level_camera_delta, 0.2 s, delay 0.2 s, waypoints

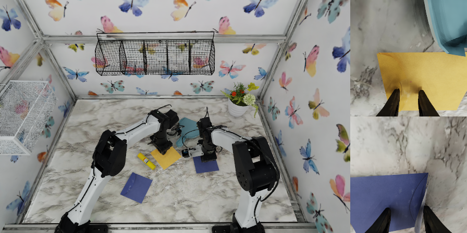R 141 858 460, -4 99 14, -16 -15 98, 42. L -65 861 491, 0 100 -2, 62 -2 -78, 23. Camera 876, 0 77 64, 100 0 0

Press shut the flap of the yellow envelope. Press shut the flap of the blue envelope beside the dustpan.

R504519492492500497486 L506516498494500495499
